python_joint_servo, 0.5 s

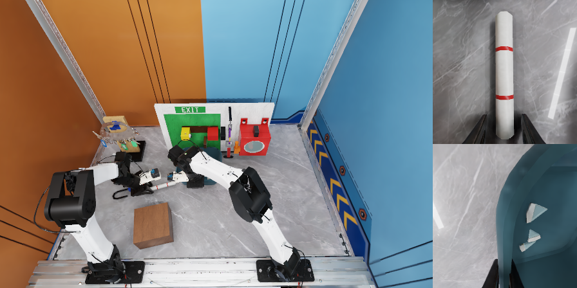R joints 48 129 113 -67 13 -42, 336 18 78, 24 -7 -97, 97 0 24, 11. L joints 3 106 58 -34 28 76, 337 247 14, 14 -46 -87, -96 -27 -1, 39. Camera -123 -69 888, 64 0 -77, -1 -100 -1
right.servo_j([0.837, 2.245, 1.970, -1.167, 0.221, -0.728])
right.gripper.move(0.011)
left.servo_j([0.058, 1.852, 1.017, -0.599, 0.497, 1.319])
left.gripper.move(0.039)

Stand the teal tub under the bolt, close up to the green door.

right.servo_j([0.835, 2.280, 1.957, -1.096, 0.239, -0.741])
right.gripper.move(0.004)
left.servo_j([0.058, 1.853, 1.013, -0.597, 0.489, 1.322])
left.gripper.move(0.037)
